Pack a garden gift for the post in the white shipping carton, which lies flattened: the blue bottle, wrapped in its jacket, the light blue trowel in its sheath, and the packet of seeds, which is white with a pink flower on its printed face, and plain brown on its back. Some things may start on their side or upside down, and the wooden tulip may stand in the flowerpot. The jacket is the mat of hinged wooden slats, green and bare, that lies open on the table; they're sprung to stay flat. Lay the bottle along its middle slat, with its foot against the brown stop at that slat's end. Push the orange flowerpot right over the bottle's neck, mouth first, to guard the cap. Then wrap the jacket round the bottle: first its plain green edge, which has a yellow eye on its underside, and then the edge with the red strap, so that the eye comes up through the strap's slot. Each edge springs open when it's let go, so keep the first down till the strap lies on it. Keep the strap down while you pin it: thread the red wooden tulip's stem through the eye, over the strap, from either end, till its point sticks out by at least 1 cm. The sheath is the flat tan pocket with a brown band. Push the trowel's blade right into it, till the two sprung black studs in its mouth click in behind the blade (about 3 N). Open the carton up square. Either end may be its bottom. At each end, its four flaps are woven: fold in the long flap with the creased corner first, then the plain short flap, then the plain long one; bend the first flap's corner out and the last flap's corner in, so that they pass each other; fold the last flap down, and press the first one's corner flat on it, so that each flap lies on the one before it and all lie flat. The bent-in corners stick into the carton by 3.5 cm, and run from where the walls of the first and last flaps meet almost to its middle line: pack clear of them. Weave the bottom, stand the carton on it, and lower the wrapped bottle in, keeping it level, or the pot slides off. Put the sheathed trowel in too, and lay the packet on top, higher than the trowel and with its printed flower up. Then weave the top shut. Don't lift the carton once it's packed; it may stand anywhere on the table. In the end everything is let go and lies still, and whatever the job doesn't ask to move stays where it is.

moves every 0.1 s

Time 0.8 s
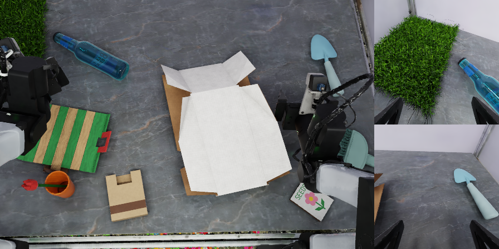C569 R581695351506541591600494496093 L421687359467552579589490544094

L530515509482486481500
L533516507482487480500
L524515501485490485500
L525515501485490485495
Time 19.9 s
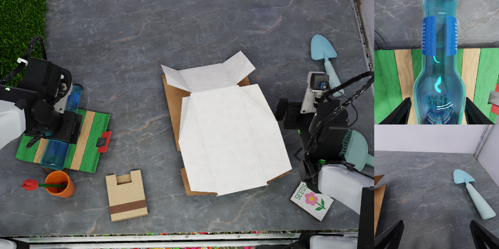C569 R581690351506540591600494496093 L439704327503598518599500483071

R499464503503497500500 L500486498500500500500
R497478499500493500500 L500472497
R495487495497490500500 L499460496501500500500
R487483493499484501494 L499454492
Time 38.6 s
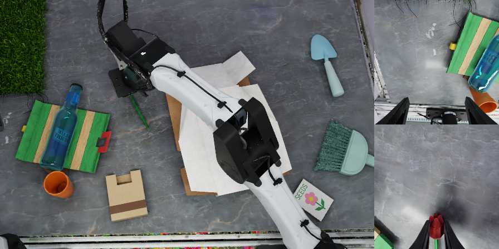C569 R473707359468592523586518548021 L406677317500600500600500510076

R500498499
R501498499
R501498499
R501498499
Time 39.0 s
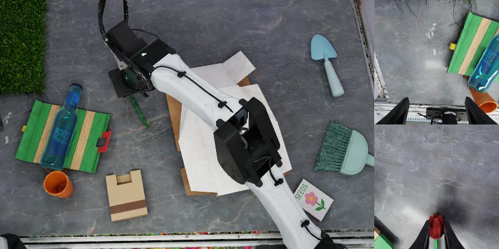C569 R473707359468592524586518548021 L406677317500600500600500510076

R501498499
R501498499
R501498499
R501498499
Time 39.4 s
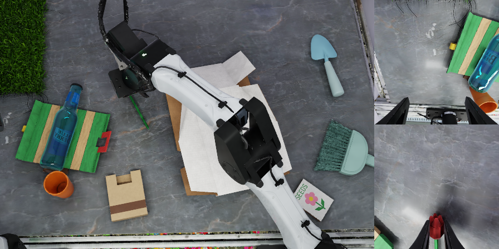C569 R473707359467591524586518548021 L406677317500600500600500510076

R501498499
R501498499
R501498499
R501498499
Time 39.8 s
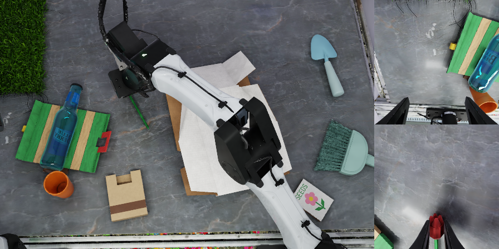C569 R473707359467591524585518549021 L406677317500600500600500510076

R501498499
R501498499
R501498499500501499516 L500501499498507503500
R501498499500501499516 L501501497495514506500
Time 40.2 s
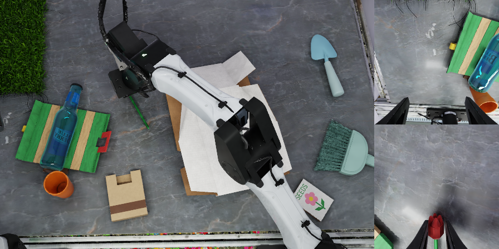C569 R473707359467591524585518550031 L406677317499600500600501508076

R507484496499501499511 L502501493494520508500
R513471493 L503500489493522510500
R515464491498501499500 L501499487494519509500
R511450494498504503500 L501499489496519510500
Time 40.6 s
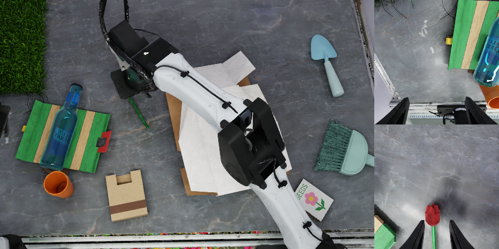C569 R475703357468592523585517550036 L408679316493600495599507488076

R506444499499507506500 L501497494499520511500
R503453501499507507500 L501495497501517510500
R505454493497512510494 L502494497501518510500
R509454484494517513494 L504495496500519511500
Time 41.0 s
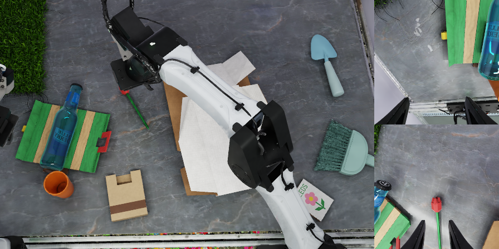C569 R477692356465591524587522544033 L410679315485599495595513470076

R511453475493517513488 L506496493500519510500
R507450474494515514488 L506496493500518510500
R504451474496513513491 L504495493500516509500
R501464480496510510500 L501495496501512508500
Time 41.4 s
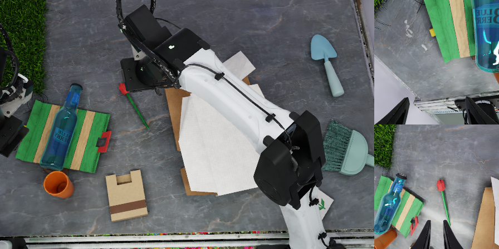C569 R482680348460588524590532531019 L414680312477597495586518453076

R506470478495510508493 L502496494500512507500
R509473473493510507494 L502496491499512508500
R516473466492510506500 L505496488498514508500
R512472472494509506500 L503495490498512507500
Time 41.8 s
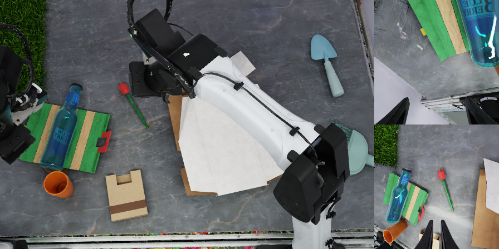C569 R486673341458588524590537522013 L416681310472596496579521442076

R513470471494509507495 L503495488497512507500
R514471469493510507495 L503495486497513508500
R518472465491510506500 L506496483496515509500
R512477473493508505500 L502495486497511507500
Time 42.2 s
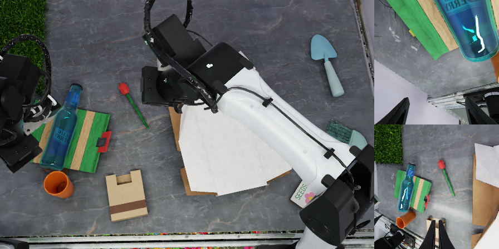C569 R491665333455586524589543513007 L420681307467594497569522431076

R513477472493509507495 L502495487497511507500
R516480468491511507495 L503496488498512508500
R519479464490512508500 L506497486497515509500
R517478469490515512500 L509497485497518510500
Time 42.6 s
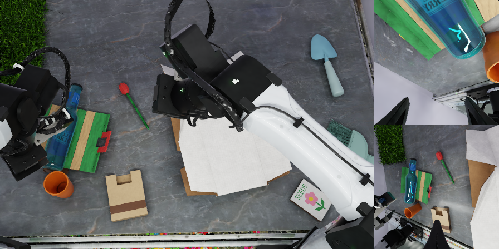C569 R496660326453585523588548504000 L422682305462593498560523423076

R516483475490518515500 L510497484497520511500
R508494488492515511500 L511497483497521511500
R498499501496510507500 L511497482497520512500
R492498508499506505500 L510499483496520513500
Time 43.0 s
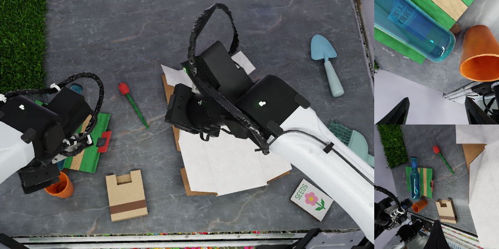C569 R501657319448582524582556489000 L430683300454589505536524410076

R493499507499504503500 L510501484494520514500
R495500505499503502500 L509501485494521514500
R496500504499503501500 L509501486494521515500
R496501504 L508500486494522515500
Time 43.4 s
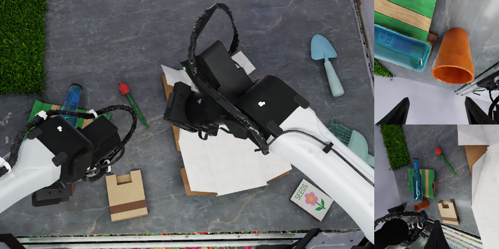C569 R501657319447581525581557489000 L435685296448585511514521403076

R497501504 L507498487495523515500
R497501504 L506497488495522514500
R497501503 L505496489495523514500
R496501503 L504496490495523514500
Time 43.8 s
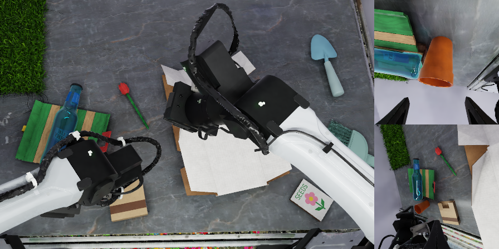C569 R500657319447581525581557488000 L442687292444580522485516402076

R497501503 L503496491495523515500
R497501504 L503497494496522514500
R497501503 L502497496497520512500
R497501503 L500497498498517510500
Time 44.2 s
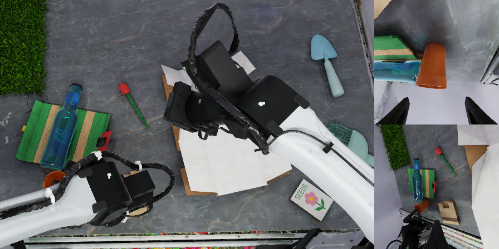C569 R500657319447581525581557488000 L445687289443576531464510407076

R497501503 L501496500499517509500
R497501503 L503495502499517507500
R497501503 L504495502500517506500
R497501503 L502495502499519507500
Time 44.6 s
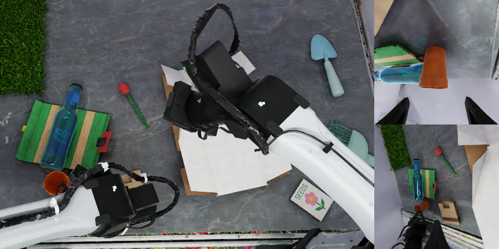C569 R500657320447581525581557487000 L447688288445575537449506414076

R498501503 L501494502499522508500
R498500503 L498493502499516506500
R498499502 L497491502499509505500
R498499502 L497492503500504503500
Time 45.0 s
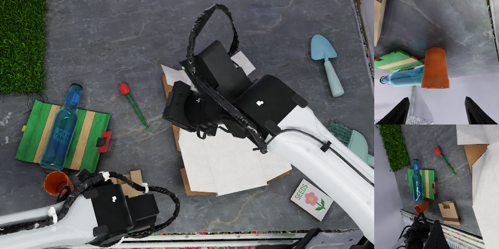C569 R500658320447581525581557486000 L448688288447574542438501421076

R498499502 L497493502501502503500
R499499503 L497493502501502503500
R499499503 L497492502501502503500
R499498502 L497492502501501503500
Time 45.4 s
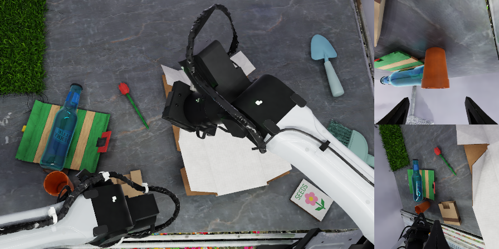C569 R500658320447581525581557486000 L448688288447574542438501422076

R499497501 L497493502501501503500
R499497501 L497493502501501502500
R499497502 L497492502501501502500
R499497502 L497493502501502503500
R499497502 L497493502501502502500
R499497502 L497492502501502502500
R499497502 L497492502502501502500
R499497502 L497493502502501502500
R499497501 L493504508502501504500
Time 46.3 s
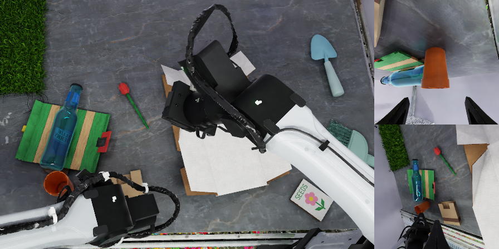C569 R500658320447581525581557486000 L448688288447574542438500422076

R499497501 L489512512502502505500
R499497501 L488516513502502505500
R499497502 L488514514503502503500
R499497502 L491510515504503500500
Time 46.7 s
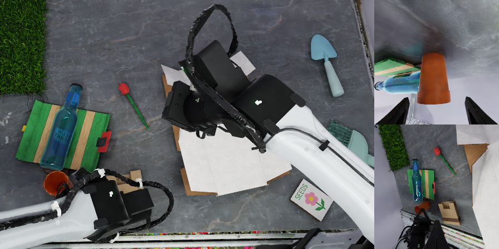C569 R500658320447581525581557486000 L444693290445572542438498422076

R499497502 L491508515504503498500
R499497501 L494503512504503498500
R499497501 L496500511504503499500
R499497501 L496500510504503500500
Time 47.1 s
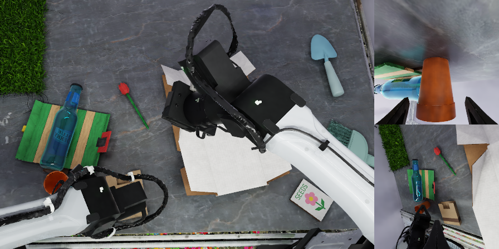C569 R500658320447581525581557486000 L443696292447573543437501422076

R499497502 L493501509503502501500
R499497502 L492501509503501501500
R499497501 L494499508503501501500
R499498501 L497498505502501501500
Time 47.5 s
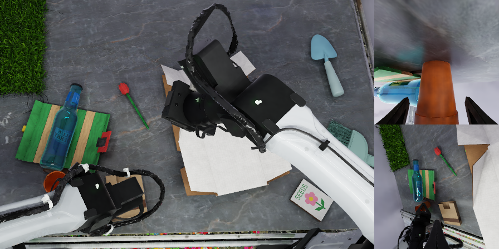C569 R500658320447581525581557486000 L441698294447573543437501422076

R500498501 L499496502501501502500
R500498501 L499496501500501502495
R500498501 L498495501500501502495
R499498501 L498495501500501502490
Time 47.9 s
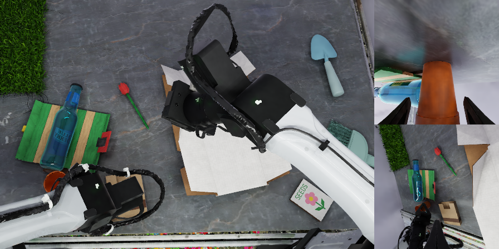C569 R500658320447581525581557486000 L441699294447573543437501422072

R500498501 L498495501501501502490
R499498501 L498495501501501502490
R500498501 L498495501501501502490
R499498501 L498495501501501502490
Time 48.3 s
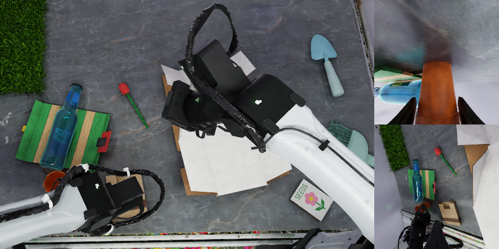C569 R500658320447581525581557486000 L441699294447573543437501422057

R500498501 L498495501501500502490
R499498500 L497495502501500502490
R500498501 L498495502501500502490
R500498501 L498495501501501502495
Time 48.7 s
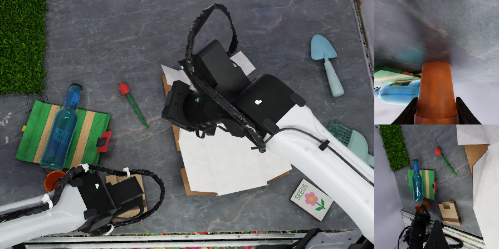C569 R500658320447581525581557486000 L441699294447573543437501422051

R500498501 L498495501501501502495
R499498500 L498495501501501502495
R499498500 L497495502501500502505
R500498501 L498495502
R500498501 L498495501
R500498501 L498495501
R499498500 L498495501
R500498501 L498495502
R500498501 L498495501
R500498501 L498495502
R499498500 L498495501
R500498501 L498495501
R500498501 L498495501
R500498501 L497495502
L497495502
L498478502
L499461502501501501500
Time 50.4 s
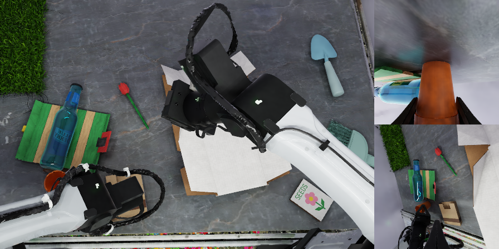C569 R500658320447581525581557486000 L441698294447573543437501422051

L497445509502501501500
L492436514503501503500
L489449524501501506500
L490464533500502508500
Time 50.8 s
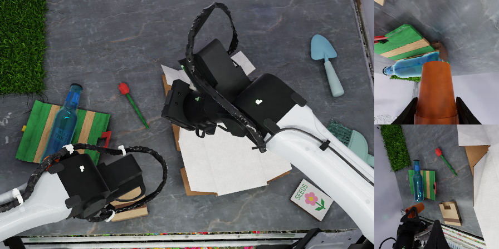C569 R500657320447581525581558486000 L444682300450574544439506421051

L494476540500503508500
L498483533500504508500
L503487537501501500500
L505489540502497494500
